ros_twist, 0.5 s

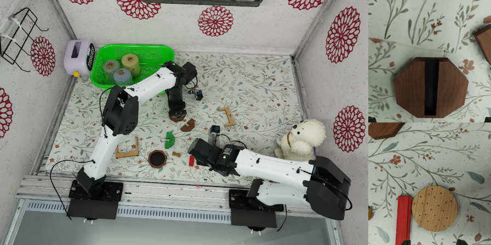R 155 -112 78, 48 15 -86, -1 -98 -18, 38. L 369 24 52, 0 2 -100, -97 -26 0, 92. Camera -164 -44 912, 48 3 -88, 6 -100 0

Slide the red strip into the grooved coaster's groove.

right_twist: {linear: {x: -0.066, y: 0.067, z: -0.012}, angular: {x: -0.17, y: 0.00, z: 0.01}}
right_gripper: {position: 0.038}
left_twist: {linear: {x: 0.000, y: 0.001, z: 0.003}, angular: {x: 0.00, y: 0.00, z: 0.00}}
left_gripper: {position: 0.093}
